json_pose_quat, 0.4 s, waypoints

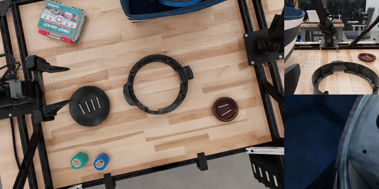R 206 -93 129, -20 24 -95, 53 -79 -31, 10. L -22 219 207, -4 -100 3, -100 4 1, 80. Camera -112 29 701, 4 -1 -100, -21 -98 0
{"right": {"position": [0.206, -0.093, 0.129], "rotation": [0.146, -0.944, -0.289, 0.060], "gripper": 0.010}, "left": {"position": [-0.022, 0.219, 0.207], "rotation": [0.519, 0.487, -0.500, 0.493], "gripper": 0.080}}

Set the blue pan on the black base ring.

{"right": {"position": [0.199, -0.093, 0.155], "rotation": [0.158, -0.937, -0.309, 0.043], "gripper": 0.000}}
